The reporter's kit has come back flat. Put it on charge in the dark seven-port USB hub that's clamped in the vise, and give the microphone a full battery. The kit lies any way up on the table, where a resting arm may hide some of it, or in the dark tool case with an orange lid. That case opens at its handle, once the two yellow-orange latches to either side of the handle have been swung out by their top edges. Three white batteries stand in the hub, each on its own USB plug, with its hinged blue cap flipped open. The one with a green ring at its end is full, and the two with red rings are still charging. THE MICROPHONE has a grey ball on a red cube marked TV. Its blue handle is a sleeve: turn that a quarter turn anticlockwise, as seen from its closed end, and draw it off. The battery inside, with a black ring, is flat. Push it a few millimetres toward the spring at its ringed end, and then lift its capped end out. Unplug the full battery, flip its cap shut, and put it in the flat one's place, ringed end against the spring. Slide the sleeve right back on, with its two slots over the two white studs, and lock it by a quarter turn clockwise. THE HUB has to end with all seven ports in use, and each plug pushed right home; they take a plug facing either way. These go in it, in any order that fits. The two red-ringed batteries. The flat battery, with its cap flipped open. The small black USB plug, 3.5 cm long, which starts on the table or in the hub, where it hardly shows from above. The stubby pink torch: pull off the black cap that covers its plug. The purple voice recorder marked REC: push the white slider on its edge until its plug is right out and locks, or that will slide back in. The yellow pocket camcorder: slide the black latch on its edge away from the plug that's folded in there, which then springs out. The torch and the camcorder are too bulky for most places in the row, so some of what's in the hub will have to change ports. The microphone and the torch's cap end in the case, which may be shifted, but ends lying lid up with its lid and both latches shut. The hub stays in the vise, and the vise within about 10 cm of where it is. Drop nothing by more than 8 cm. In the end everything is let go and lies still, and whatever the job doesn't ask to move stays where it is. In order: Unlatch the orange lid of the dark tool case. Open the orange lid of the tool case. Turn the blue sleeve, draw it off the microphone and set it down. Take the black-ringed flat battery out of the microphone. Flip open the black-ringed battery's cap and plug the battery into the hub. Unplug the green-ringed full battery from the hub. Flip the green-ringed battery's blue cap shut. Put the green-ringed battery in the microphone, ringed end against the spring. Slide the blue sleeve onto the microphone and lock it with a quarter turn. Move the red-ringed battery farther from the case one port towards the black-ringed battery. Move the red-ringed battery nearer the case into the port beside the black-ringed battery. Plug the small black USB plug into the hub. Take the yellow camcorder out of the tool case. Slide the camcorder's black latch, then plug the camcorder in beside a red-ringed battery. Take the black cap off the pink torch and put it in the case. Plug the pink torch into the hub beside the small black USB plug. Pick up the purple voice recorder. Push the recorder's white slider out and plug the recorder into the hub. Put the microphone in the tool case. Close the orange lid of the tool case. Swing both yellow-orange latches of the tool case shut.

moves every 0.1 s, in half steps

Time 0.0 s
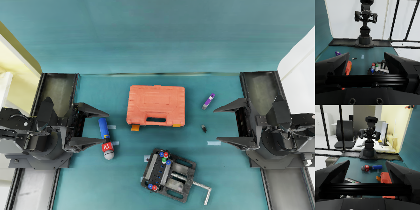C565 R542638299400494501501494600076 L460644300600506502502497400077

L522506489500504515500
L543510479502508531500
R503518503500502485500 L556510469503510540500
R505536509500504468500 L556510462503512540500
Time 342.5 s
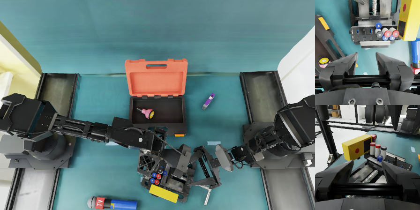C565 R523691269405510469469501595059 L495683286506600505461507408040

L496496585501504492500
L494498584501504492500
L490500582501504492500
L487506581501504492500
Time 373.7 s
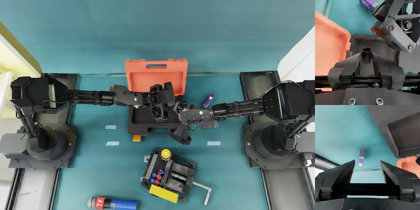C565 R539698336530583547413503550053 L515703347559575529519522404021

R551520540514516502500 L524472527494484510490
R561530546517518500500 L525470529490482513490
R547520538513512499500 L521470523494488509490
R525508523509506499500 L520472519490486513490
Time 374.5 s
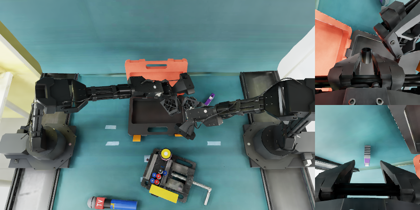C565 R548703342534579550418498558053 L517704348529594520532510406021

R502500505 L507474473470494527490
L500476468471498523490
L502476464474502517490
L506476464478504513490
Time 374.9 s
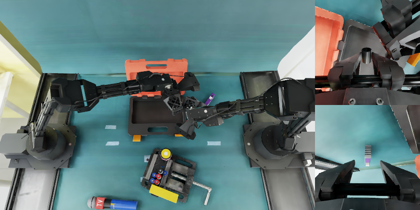C565 R549703343535579551418498558053 L515706344511599503535499406021

L506478464484506508490
L506476468488506504490
L505476476490506503490
L505474483491504501490
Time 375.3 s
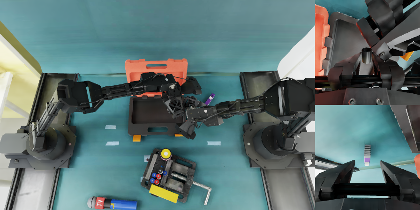C565 R549703343534579551418498558053 L514707339504600493533492406021

L506474485493504501490
L506474485493504501490
L508474486494504500490
L507472492
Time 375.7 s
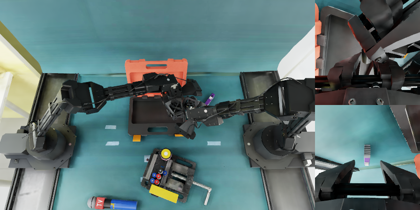C565 R548703343534579551418498558053 L513708336500599488533488406021

L510470496500504496490
L512468498500502494490
L513470501503502493490
L513470501503502493490
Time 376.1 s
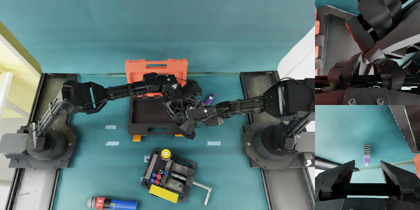C565 R548703343534579551419498558053 L513708336500599487533488406021

L511468500503502493490
L509470499502502494490
L506474500
L504478500
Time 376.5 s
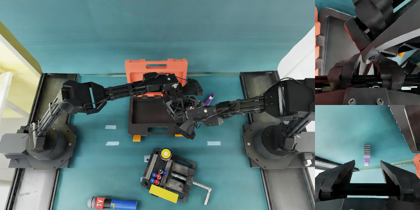C565 R548703343534579551419498558053 L514706336501599487532488406021

L504482500
L501488503
L501496503
hold
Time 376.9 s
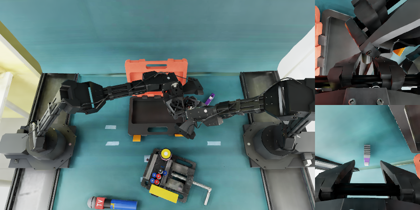C565 R548703343534579551419498558053 L514704336502599488532488406021

hold
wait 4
R510516508500500500487 L500502500
R517532518500500500487 L502504501
R526544526499500497492 L500518500
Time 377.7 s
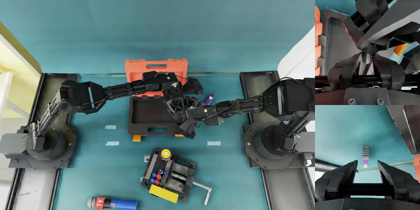C565 R548705344533579551418497558041 L514704336502599488532488406021

R531546525 L502526501
R524532516 L500528500
R522526511 L494540500
R520524510 L492546499
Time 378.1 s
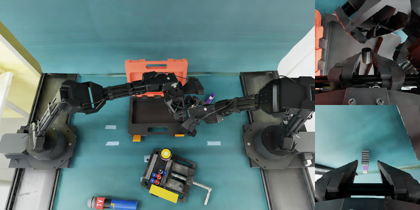C565 R551710347533579551418497558040 L516705336505599489532488406021

R522526511 L490548498
R520520508 L490548498498502506490
R518514503 L490548498498500506490
R515510500 L490548498497500507490
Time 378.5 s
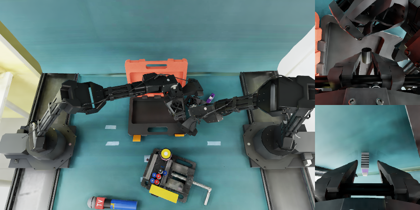C565 R552712349533579551418497558040 L516708336506599489531488406021

R513508499 L491548496497500507490
R513508499 L491548496497500507490
R513508499 L491544496498500506490
R511506500 L489538496498500506490
